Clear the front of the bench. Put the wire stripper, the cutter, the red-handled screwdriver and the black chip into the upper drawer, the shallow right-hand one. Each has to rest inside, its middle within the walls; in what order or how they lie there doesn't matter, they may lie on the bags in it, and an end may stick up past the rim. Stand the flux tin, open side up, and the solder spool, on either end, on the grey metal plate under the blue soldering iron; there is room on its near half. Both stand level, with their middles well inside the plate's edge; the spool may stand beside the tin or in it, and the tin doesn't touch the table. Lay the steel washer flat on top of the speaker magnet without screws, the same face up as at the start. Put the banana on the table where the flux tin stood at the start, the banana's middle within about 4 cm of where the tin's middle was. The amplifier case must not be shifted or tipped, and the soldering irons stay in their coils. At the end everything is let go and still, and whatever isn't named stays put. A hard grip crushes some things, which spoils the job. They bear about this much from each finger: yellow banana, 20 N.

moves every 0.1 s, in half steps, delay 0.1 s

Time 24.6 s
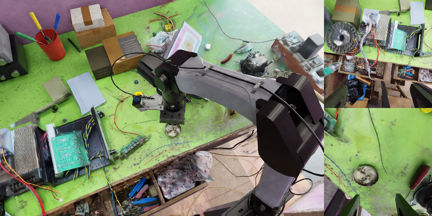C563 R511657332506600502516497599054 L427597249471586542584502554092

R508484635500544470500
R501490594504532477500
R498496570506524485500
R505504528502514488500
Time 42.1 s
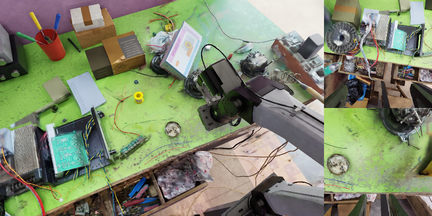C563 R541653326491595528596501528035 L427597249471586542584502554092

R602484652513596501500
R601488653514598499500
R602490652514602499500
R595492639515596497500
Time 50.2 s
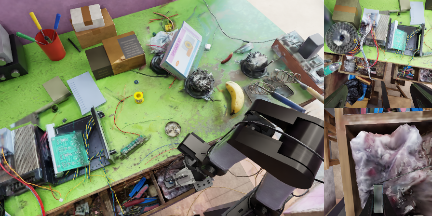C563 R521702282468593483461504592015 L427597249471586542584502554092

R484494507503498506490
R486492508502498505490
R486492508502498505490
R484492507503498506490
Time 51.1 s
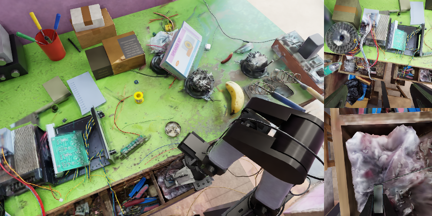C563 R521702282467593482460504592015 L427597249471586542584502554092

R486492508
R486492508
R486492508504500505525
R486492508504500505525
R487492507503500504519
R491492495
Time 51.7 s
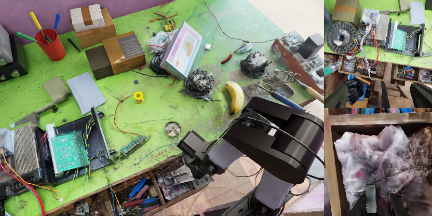C563 R520702284466593485461501592038 L427597249471586542584502554092

R490492497
R490492497
R468444505505496512500
R444396515512494520500
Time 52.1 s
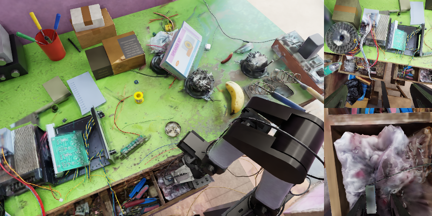C563 R521701283469593483460503592039 L427597249471586542584502554092

R444350515513494526500
R449326522515498527500
R461326529516500525500
R466334536517500523500
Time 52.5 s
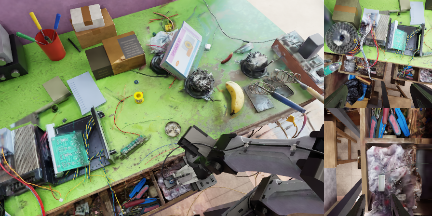C563 R521678279467593481457503590039 L427597249471586542584502554092

R465360568513510514500
R461378595511520508500
R457392636512536507500
R459402658513544505500
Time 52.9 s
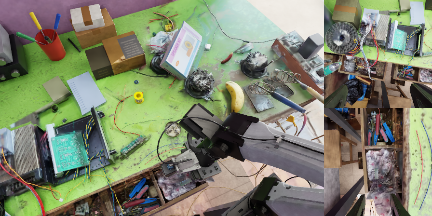C563 R518659288466593483465504594039 L427597249471586542584502554092

R459412674514554503500
R461420679513560501500
R455434681512566500500
R449446684512570500500
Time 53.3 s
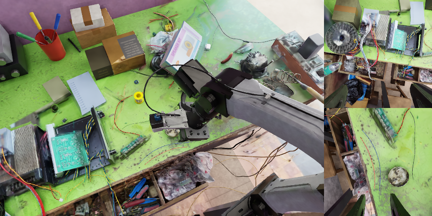C563 R511649313464593494491503600039 L427597249471586542584502554092

R431468672510568499500
R417486660508566498500
R408508650506566497500
R403520648506566497500
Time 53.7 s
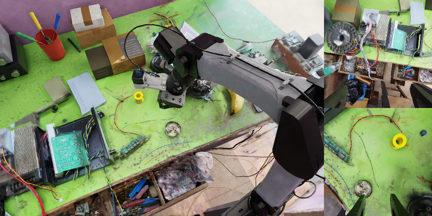C563 R499649337468594504521503598039 L427597249471586542584502554092

R404522637507566499500
R412518632507566499500
R433504609509556500500
R449494593512546502500
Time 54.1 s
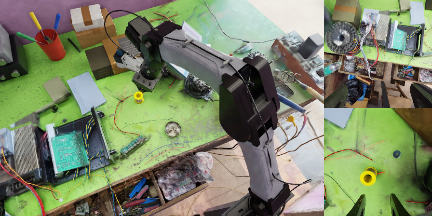C563 R484657354474596510548504588039 L427597249471586542584502554092

R489500562509534500500
R514510544506526497500
R520504534506518497500
R516502529508512498500
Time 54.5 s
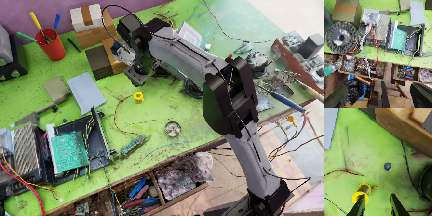C563 R482659358476596512557504582039 L427597249471586542584502554092

R514500528508508498500
R514500528507508499500
R511498529507508499500
R511498529507508499500
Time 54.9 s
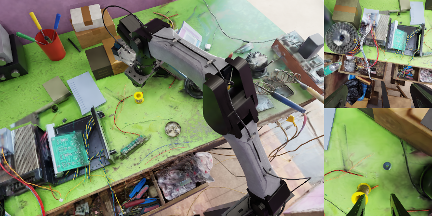C563 R483659358477597512558504581039 L427597249471586542584502554092

R511498526507506499500
R505498521507504499500
R500498512
R497498505
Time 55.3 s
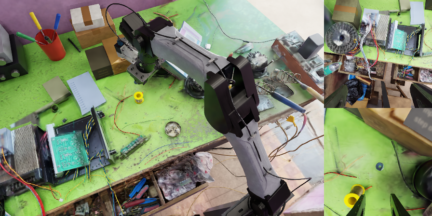C563 R484660361478596515560501580039 L427597249471586542584502554092

R496498503
R494496503
R495492502
R495494502
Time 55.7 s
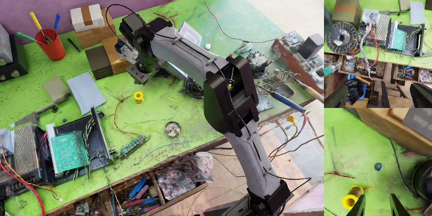C563 R484660361479597515561501580039 L427597249471586542584502554092

R496492503
R495492502
R497496501
hold
hold
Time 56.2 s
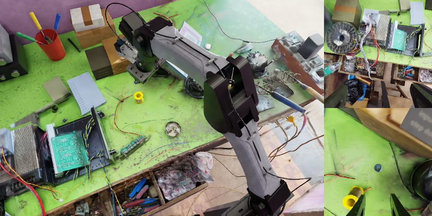C563 R484659361478596516561501580039 L427597249471586542584502554092

hold
R468498512503498504500
R438496525507494508500
R441514529506496506500
R453534515
R481550494495498497500
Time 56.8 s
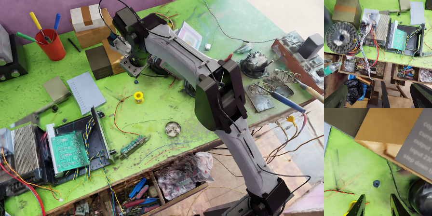C563 R476660368474594520559499580039 L427597249471586542584502554092

R500554484494500494500
R506552481494500494500
R510550478492500493500
R515534490493502496500
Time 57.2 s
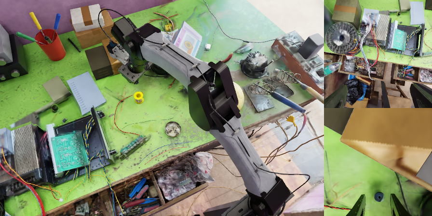C563 R475669367475595518560500580039 L427597249471586542584502554092

R523530496494504494500
R520522497494504494500
R516520495494502494500
R516518495493502496500
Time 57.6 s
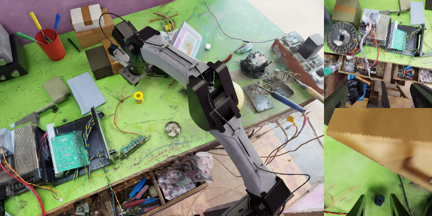C563 R476671367476595518560500580039 L427597249471586542584502554092

R516518495495502497500
R516516495495502497500
R516516495496502495500
R512510495
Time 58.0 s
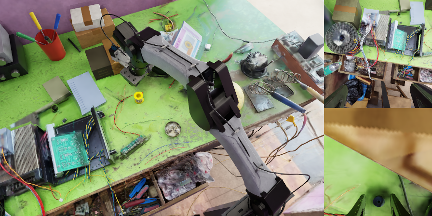C563 R477672367477596517560501580039 L427597249471586542584502554092

R507508495
R507508495
R507508495
R507508495
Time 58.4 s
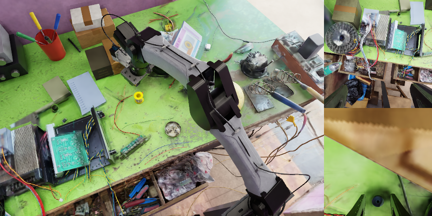C563 R477672367476596517560501580039 L427597249471586542584502554092

R506506494
R506506494
R505506496
R504506497
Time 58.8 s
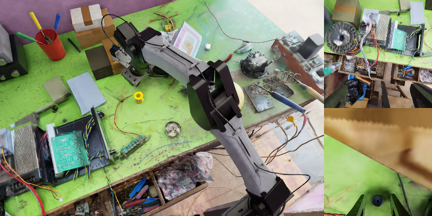C563 R477672367476596517560501580039 L427597249471586542584502554092

R504506497
R503506499
R503506499
R503506499
R501506498
R503506499
R501504498
R501504498
R503504499
R503504499
R501504498
R501504498498500499495
R501504498498500499495
R500504500498500499494
R498504499498500499494
R497504501500500500494
